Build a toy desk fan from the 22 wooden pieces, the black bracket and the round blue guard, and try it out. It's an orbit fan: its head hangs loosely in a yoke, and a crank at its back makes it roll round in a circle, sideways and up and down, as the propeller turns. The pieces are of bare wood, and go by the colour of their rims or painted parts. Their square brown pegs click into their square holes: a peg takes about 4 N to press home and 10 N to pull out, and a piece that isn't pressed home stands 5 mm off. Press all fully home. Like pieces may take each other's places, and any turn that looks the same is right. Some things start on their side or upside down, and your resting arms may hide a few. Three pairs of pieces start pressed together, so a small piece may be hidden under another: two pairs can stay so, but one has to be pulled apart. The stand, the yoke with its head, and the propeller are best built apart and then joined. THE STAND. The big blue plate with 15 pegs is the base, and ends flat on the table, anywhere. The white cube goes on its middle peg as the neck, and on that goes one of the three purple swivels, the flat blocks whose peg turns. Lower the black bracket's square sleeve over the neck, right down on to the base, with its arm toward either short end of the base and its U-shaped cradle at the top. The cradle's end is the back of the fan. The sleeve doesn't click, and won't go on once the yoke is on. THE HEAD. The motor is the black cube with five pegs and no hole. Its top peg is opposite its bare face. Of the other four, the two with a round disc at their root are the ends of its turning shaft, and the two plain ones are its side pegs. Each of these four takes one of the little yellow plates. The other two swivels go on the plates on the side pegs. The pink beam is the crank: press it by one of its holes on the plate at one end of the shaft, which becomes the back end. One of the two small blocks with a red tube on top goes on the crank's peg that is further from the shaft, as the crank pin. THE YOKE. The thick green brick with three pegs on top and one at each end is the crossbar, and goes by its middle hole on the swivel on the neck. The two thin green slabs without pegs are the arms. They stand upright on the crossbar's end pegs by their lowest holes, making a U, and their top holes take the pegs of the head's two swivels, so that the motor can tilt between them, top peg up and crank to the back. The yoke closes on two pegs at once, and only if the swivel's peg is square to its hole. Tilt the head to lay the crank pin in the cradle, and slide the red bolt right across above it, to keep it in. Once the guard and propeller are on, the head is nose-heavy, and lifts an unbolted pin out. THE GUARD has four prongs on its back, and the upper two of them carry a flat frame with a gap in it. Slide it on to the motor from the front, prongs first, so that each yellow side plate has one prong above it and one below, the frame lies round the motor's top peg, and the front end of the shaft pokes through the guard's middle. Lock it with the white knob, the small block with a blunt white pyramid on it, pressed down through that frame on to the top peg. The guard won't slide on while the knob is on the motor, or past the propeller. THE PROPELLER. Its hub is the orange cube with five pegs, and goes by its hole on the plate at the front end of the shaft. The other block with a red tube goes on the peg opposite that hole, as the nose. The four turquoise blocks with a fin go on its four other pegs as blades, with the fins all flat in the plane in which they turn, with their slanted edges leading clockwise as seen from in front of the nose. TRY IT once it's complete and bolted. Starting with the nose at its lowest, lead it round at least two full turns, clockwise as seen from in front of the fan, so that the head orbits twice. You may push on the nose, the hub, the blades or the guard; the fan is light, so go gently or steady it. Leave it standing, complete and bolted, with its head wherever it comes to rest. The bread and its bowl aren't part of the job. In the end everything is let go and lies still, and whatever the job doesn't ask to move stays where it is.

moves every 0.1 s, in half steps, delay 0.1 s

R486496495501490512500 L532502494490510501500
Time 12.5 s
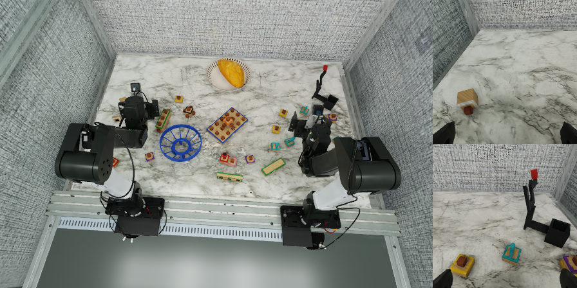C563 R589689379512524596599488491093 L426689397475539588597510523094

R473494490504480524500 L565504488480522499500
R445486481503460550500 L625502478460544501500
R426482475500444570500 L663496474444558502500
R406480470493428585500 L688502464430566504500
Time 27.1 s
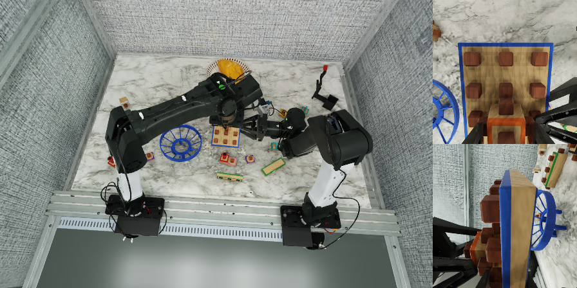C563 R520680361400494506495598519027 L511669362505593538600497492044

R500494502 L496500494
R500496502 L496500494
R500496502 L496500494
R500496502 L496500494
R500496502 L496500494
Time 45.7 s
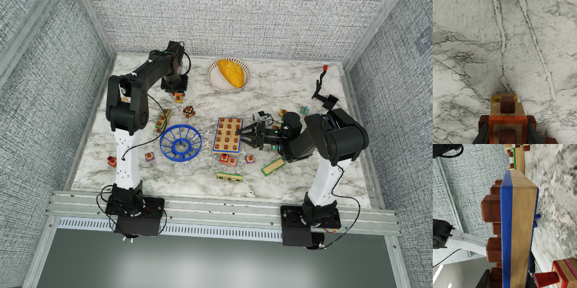C563 R522693360401504511503600493027 L461701420500596527600501495031

L488504497
L488504497
L486506497
L484506499
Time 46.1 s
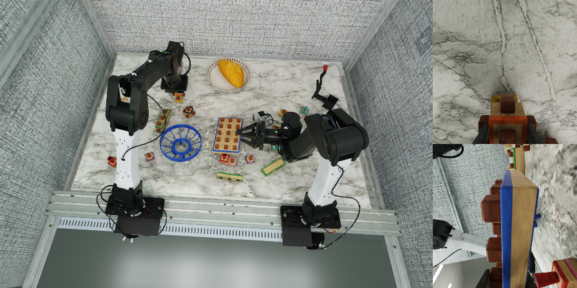C563 R522693360401504511503600493027 L461701420500596527600501495031

L486506501
L488506503
L490506501
L492508499
L490508499
L488508499
L488508499
L488508499
L488508499
L490508499
L488508499
L488508499
L488508499
L488508499
L488502499
L488494499498504502490
L488494499
L488494499
L488496499
L488500499
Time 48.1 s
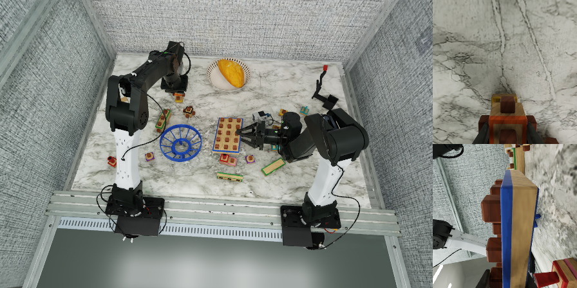C563 R522693360401504511503600493027 L461701420501596527600501493031

L488500499
L488502499
L490502499
L488502499
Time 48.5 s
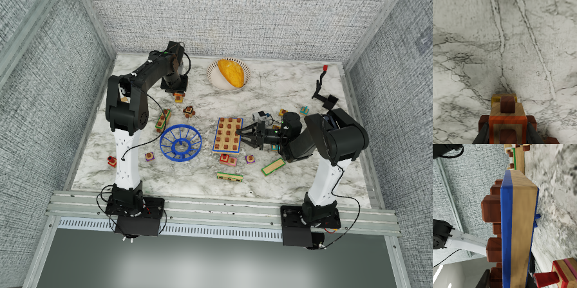C563 R522693360401504511503600493027 L461701420501596527600501492031

L488504499
L490504497
L488504499
L486504499
L488504501
L490504503
L492506501
L494506500
L492506499
L490508499
L490506499
L490506499
L490508499
L490508499
L490506499
L490508499
L492506499
L490506499
L490502497500498502490
L488496497
L488496497
L488496497
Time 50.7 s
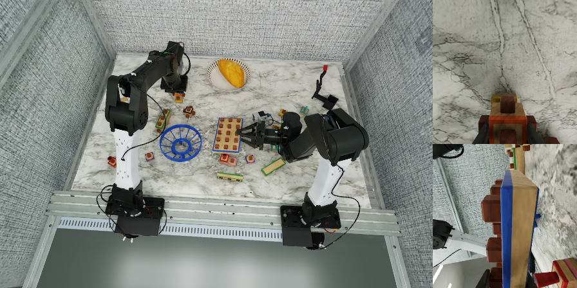C563 R522693360401504511503600493027 L461701420501596527600501492031

L488500497
L490502497
L490502497
L488504497
L488504497
L490506497
L490506497
L490506495
L488506497
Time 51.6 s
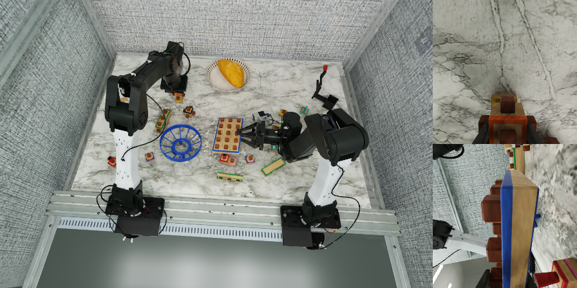C563 R522693360401504511503600493027 L461701420501596528600501492031

L486506497
L488508499
L490508501
L492508499
L494508496
L492510497
L490510497
L490510497
L490510497
L490510497
L490510497
L490510497
L490510497
L490510497
L490510497
L494504496498496504490
L496498496498496504490
L496496498498496504490
L498494498498496504490
L498494500500496504490
L498494500500496504490
L498494500500496504490
L498494500
L498494500
L498494500
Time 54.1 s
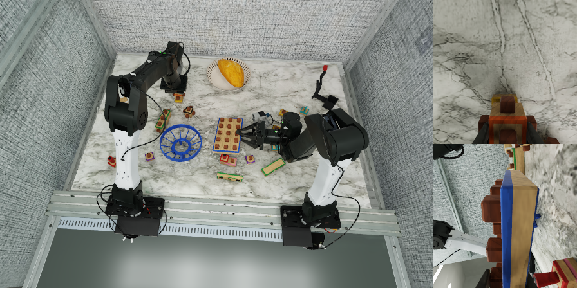C563 R522693360401504511503600493027 L460701420501596528600501494031

L500494500
L506494502
L508494503
L510494505
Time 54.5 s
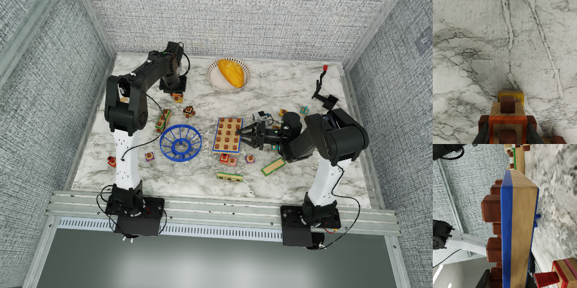C563 R522693360401504511503600493027 L459701419497596526600504495031

L508496507
L508496507
L506496506
L506498504
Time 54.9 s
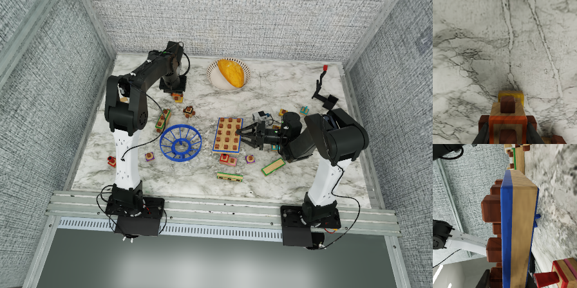C563 R522693360401504511503600493027 L459701420498596527600504495031

L504498504
L504498504
L502498502
hold
hold
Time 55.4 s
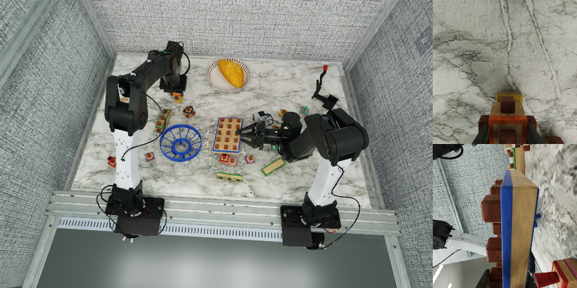C563 R522693360401504511503600493027 L459701420498596527600503495031

hold
L502502498
L504502496500502502490
L504504496
L504506496
L502506496
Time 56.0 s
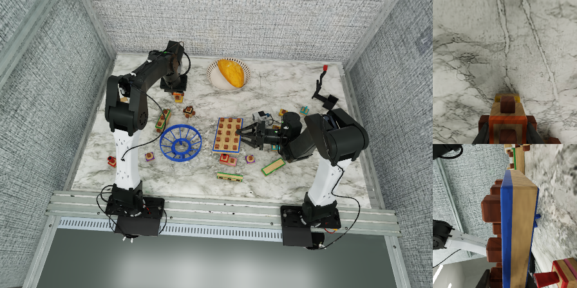C563 R522693360401504511503600493027 L460700421499596528600503494031

L498506494
L498506494
L498506494
L498506494
L498506494
L498506494
L498506494
L498504496
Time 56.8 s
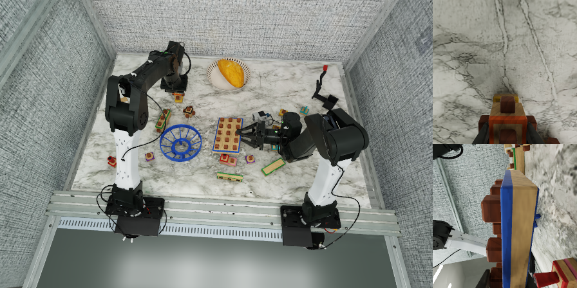C563 R522693360401504511503600493027 L460701420499596528600503494031

hold
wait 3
L498502500
hold
L498504500
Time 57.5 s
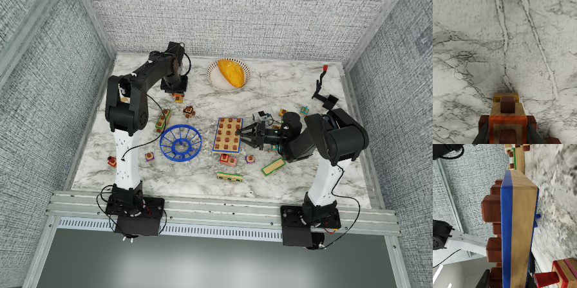C563 R522693360401504511503600493027 L460701420499596528600503494031

L498504500
L498504498
L498504498
L498502498
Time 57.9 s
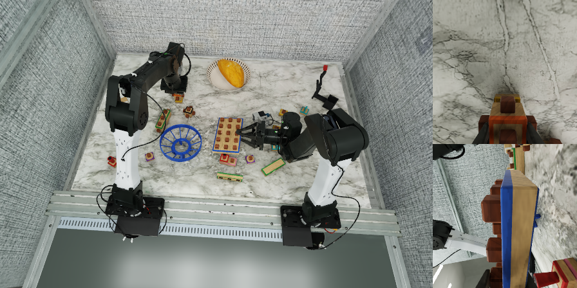C563 R522693360401504511503600493027 L460702420498596527600503494031

L494500502
L490498507
L495496508
L499496508
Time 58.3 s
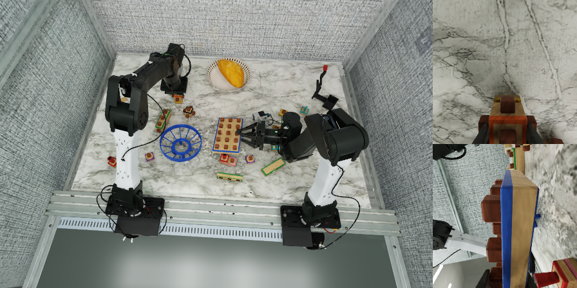C563 R522693360401504511503600493027 L460703419498596527600504494031

L504498506
L508498503
L506498504
L500500504
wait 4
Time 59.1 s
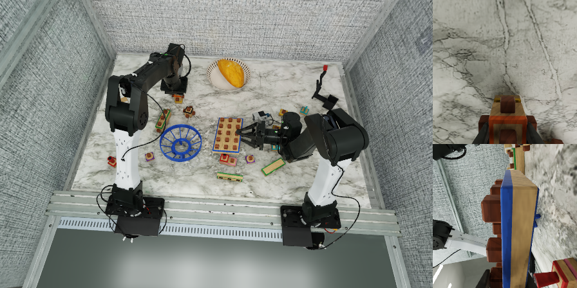C563 R522693360401504511503600493027 L460703420498596527600503494031

L500502500
L500504498502502498490
L500508496
L502510496
L501516492496502500490
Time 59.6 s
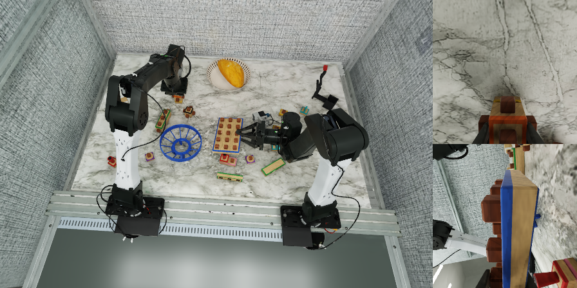C563 R522693360401504511503600493027 L460704420499596528600503494031

L499524486492502501490
L494548468482502503490
L491570450472502504490
L491574448470502504490
L488580443468502506490
L488588437464502506490
L488588439464502506490
L488588439464502506490
L488586439464502506490
L488586439464502506490
L494550464480502503490
L501514492496502500490
L501516492
L499518488494502500490
L499518488494502500490
L501518488494502500490
L501518488494502500490
L499518488494502500490
L499518488494502500490
L499518488494502500490
L498512494496502498490
L496504498500500498490
L498504498500502498516
L498506498500500498516
L500506498498502498514
